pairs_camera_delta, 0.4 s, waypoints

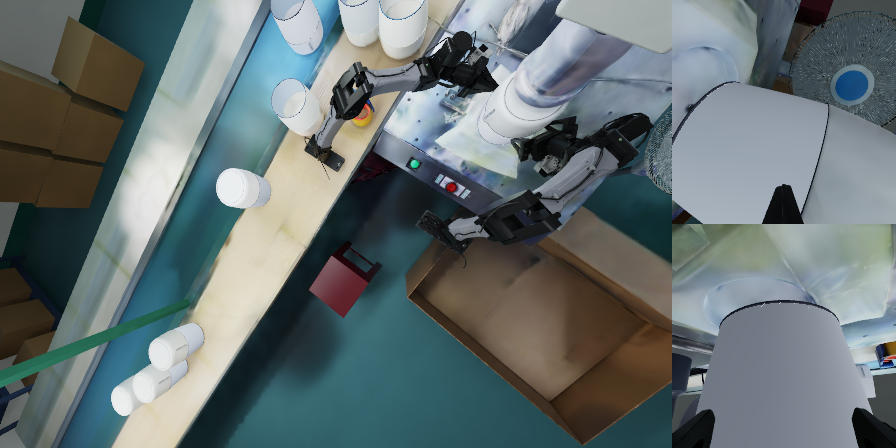R 597 -274 681, -11 -61 78, -88 43 21, 92. L 498 -432 700, 94 35 1, 5 -12 -99, 0. Camera 982, -28 4 -96

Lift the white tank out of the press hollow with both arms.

R: position x=-56 y=+9 z=-16 rotation rx=+7.2 ry=-0.8 rz=-11.9 | L: position x=-64 y=+65 z=-24 rotation rx=-3.9 ry=-7.3 rz=+8.0
